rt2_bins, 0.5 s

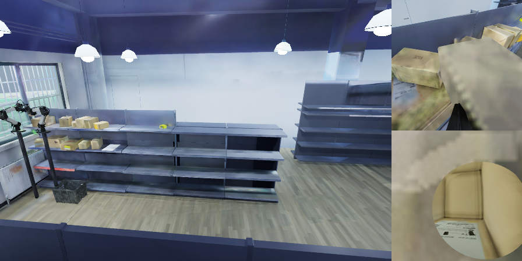R 185 -5 307, 95 22 -20, 22 -8 97, 24. L 228 120 313, 64 -70 -31, -72 -69 8, 0. Camera -2938 -3084 1066, 95 10 -30, 10 -99 0

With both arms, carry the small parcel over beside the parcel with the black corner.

0 134 90 123 127 122 140 189 132 90 122 127 127 137 254
